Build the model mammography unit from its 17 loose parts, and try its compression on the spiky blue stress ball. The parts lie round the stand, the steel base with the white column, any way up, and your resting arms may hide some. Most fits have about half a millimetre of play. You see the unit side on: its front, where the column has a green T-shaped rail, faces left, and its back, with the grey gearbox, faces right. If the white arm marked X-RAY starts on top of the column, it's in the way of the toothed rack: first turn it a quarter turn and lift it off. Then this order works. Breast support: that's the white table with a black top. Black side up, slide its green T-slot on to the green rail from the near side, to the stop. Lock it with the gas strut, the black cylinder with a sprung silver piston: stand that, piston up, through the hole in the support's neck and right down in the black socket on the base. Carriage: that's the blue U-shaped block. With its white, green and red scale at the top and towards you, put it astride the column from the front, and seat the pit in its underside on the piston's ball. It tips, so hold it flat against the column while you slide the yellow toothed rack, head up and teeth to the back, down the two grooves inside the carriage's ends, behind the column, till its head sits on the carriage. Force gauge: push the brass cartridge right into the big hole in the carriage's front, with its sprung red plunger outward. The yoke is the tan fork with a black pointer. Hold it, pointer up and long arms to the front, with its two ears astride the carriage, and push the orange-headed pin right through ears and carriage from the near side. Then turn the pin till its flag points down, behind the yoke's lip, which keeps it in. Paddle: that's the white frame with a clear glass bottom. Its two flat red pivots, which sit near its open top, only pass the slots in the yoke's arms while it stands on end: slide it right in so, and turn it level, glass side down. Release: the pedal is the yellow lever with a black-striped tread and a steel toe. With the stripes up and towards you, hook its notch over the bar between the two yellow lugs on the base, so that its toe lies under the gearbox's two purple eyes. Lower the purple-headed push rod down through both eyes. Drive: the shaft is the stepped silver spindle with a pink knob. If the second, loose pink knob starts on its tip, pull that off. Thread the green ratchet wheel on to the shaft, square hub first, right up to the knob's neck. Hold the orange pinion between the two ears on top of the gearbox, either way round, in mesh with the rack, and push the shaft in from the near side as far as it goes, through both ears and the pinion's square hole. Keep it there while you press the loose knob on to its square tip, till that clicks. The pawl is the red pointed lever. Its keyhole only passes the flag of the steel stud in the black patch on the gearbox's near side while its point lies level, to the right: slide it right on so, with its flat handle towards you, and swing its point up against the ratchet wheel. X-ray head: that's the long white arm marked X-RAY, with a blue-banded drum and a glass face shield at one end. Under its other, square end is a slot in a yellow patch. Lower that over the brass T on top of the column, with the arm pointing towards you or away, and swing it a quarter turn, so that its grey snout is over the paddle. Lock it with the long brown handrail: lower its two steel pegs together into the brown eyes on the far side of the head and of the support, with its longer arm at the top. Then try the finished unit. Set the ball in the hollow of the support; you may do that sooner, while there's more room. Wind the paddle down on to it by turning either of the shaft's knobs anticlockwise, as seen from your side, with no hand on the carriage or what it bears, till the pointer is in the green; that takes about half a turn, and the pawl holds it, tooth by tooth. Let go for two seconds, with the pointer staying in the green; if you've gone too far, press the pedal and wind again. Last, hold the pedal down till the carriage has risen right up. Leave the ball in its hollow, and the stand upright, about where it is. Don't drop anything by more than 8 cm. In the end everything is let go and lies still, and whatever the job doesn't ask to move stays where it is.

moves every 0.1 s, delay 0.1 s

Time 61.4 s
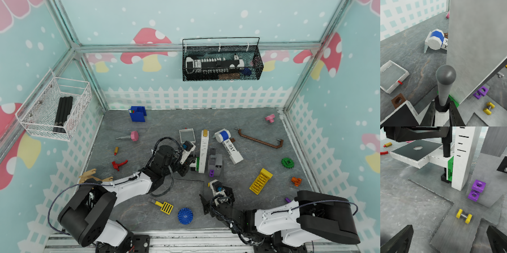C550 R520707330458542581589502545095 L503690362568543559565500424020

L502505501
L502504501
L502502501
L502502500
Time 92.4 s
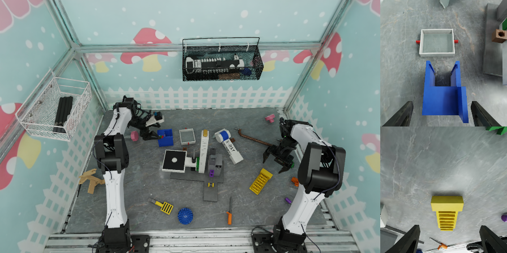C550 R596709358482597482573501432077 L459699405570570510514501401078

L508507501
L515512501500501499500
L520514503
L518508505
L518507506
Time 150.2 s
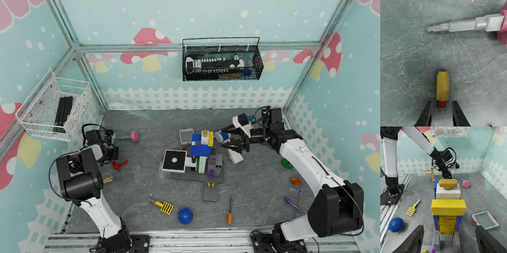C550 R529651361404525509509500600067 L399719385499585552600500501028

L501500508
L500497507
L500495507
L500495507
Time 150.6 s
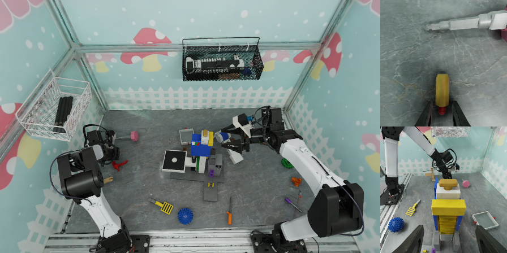C550 R529651361404525509509500600067 L400721386499585552600500501028

L501495506
L501495506
L500495506
L499496505
L499498503
hold
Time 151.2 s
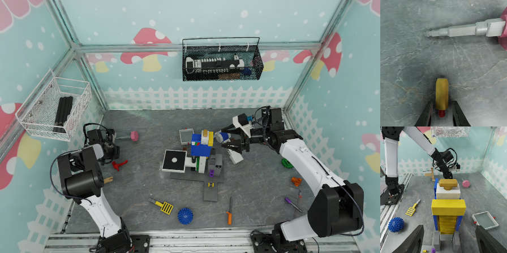C550 R529651361404525509509500600067 L400720387499584554600501501028

hold
hold
L500500500500500500472
L501500500500500500472
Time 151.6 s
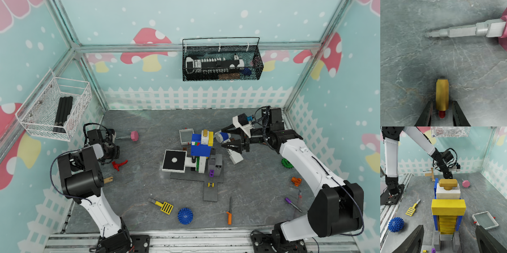C550 R529651361404525509509500600067 L400720387499584554600501501022

L501500500500500500485
L500500500500500500485
L500500500500500500485
L500492500
L500485499
L500477499
L500471499
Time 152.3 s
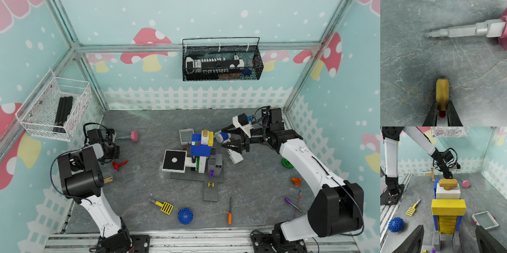C550 R529651361404525509509500600067 L400720387499585553600501501015

L500473499
L500477499
L500483499
L500486498
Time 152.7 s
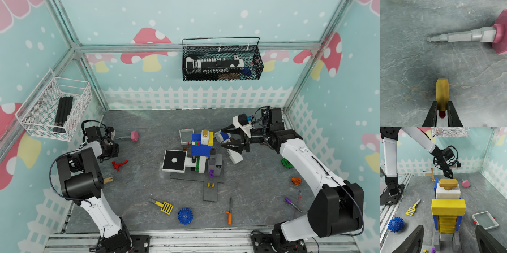C550 R529652361404525509509500600067 L400716387499585552600500501015

L500486499
L499486500
L499486501
L499490501
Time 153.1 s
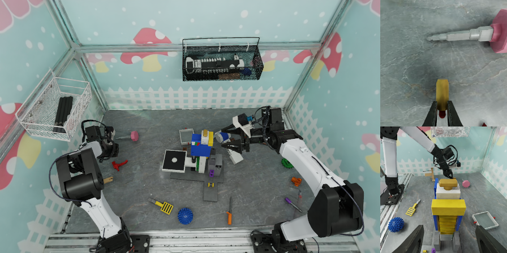C550 R529652361404525509509500600067 L400715387499585552600500501015

L499495501
hold
hold
hold
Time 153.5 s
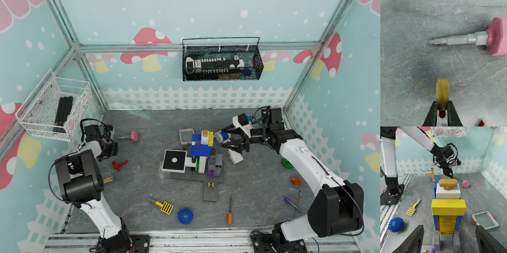C550 R529652361404525509509500600067 L400713387499585553600501501015

hold
R497497506493500499500 L513493498503507503490
R495494512486500498500 L525485495505513505490
R494493513485501498500 L527484493506514505490
R492494514481501497500 L533483492507517506490
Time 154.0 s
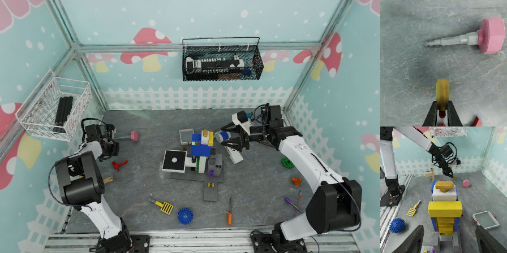C550 R529650364404526508509504599067 L403709386500583555600503495015

R491496511477501497500 L535486491507519507490
R491496510480500497500 L529493491505516506490
R491499510478500497500 L533490491506518506490
R490501511475501496500 L534487492508520507490
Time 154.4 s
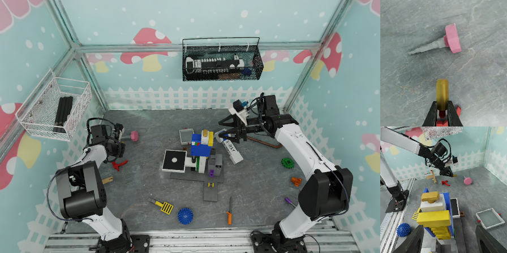C550 R527647369404529505510518598067 L413703384503580560597511480015

R491501510479501497500 L529490492506517506490
R490503511478501497500 L533488492507519506490
R490504512476502497500 L534487492508519506490
R490502511479501497500 L530493491506517505490
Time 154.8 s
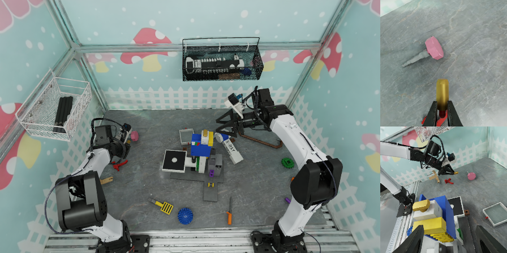C550 R524647373405532500512535593067 L421697382508576565592520466015

R489505510478502496500 L533489491507518506490
R487507508476502495500 L535487491507519506490
R488506506479502496500 L530492491505517505490
R487512505478502495500 L533490490506518506490
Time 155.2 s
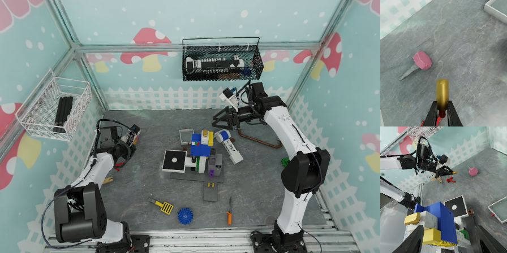C550 R521647378406534497515549586067 L431691380514571569583529452015

R486518503476502494500 L534492488505519507490
R488515503480501495500 L529496488503516505490
R492512500485501496500 L532494487504518506490
R497507498490501497500 L533493486504519507490
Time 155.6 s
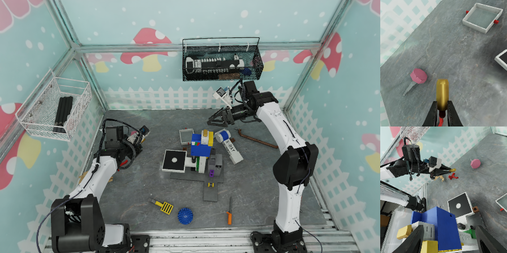C550 R517651381408537492518563576067 L441684378522567571572539442015

R498502498494500498500 L529496488503516506490
R498501499496500499500 L532494487504518506490
R497502499496500500500 L533491488505519507490
R497505499496500500500 L527493490504516506490
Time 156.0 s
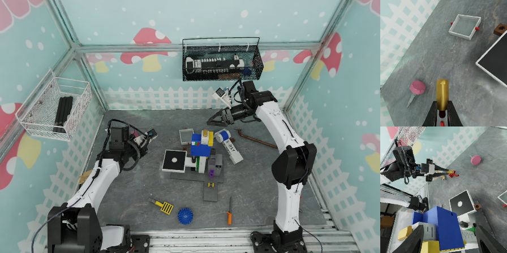C550 R517651380408538491520565573067 L450680375528565571559546434015

R498504499 L531488490505517506490
R498504499 L533483491507518507490
R499503500 L528484493506516505490
L531481492507517506490
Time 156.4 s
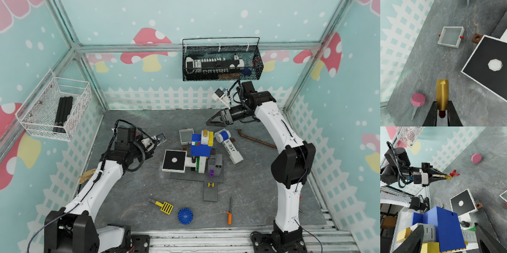C550 R517652380408538490521567571067 L460677371536564568543553427015

L531481492507518507490
L527485493506515506490
L530484492507517507490
L531483491507518507490
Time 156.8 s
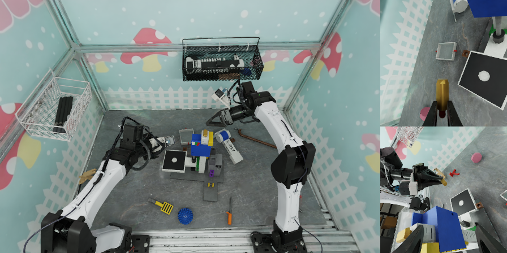C550 R517652380408538490521568570067 L469670369544561566527561425016

L526486493506515506490
L527486494506515506490
L526491494505514507490
L526492494505514507490
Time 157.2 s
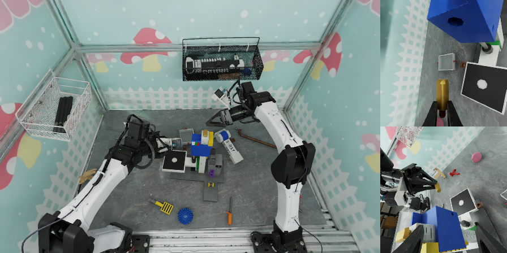C550 R517652380408538490521568570067 L477664366550559563512567427016

L521496497503511506490
L516502499501507505490
L514505500500505504490
L515506500500504503490
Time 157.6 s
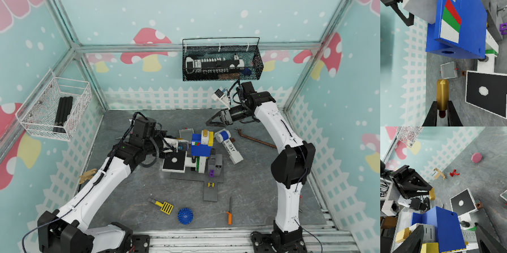C550 R517652380408538490521568571067 L484660364555559560501571430016

L513505502500503503490
L511503503500502502490
L511503504501502502490
L511503503
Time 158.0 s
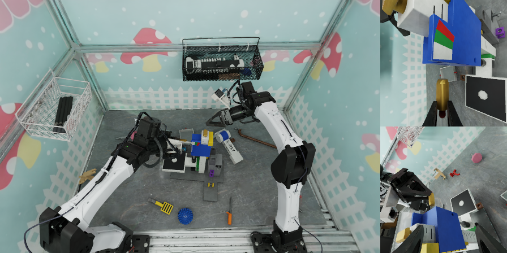C550 R517652380408538490520568571067 L488660363556559558497572430016

L511504503500502502490
L509504504
L506504505
L504505504
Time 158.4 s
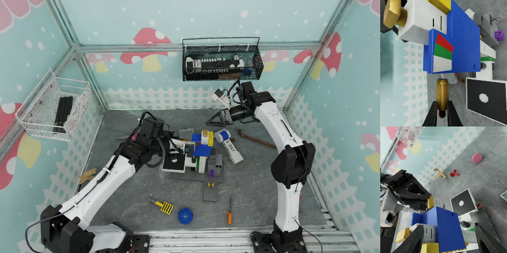C550 R517652380408538490520568571067 L490659363556559558495572431016

L503506504
L503506504
L503506504
L503505504
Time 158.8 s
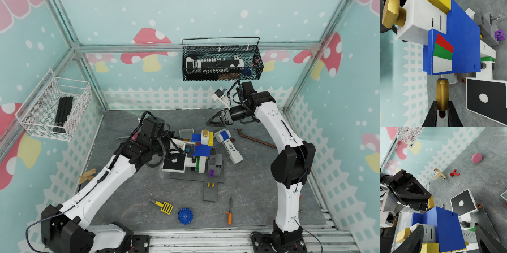C550 R517652380408538490520568571067 L490660363556560558495572430016

L502502503
L502499502
L501497501
L501497501
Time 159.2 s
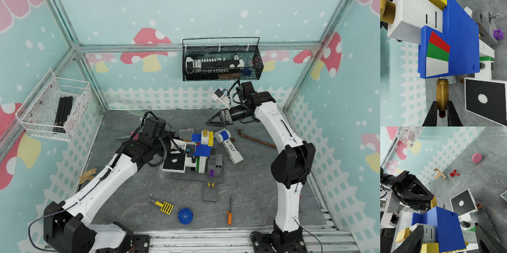C550 R517652380408538490520568571067 L491661364555561557494571430016

L501497502
L501497501
L500498501
hold
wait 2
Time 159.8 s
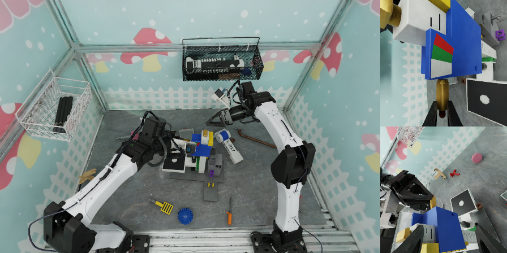C550 R517652380408538490520568571067 L491660364556560557494572430016

hold
L501501499499501499490
L503501499
L503501499
L503501499
L503501499
L503502499
L503501498
L502500498
L501500498
hold
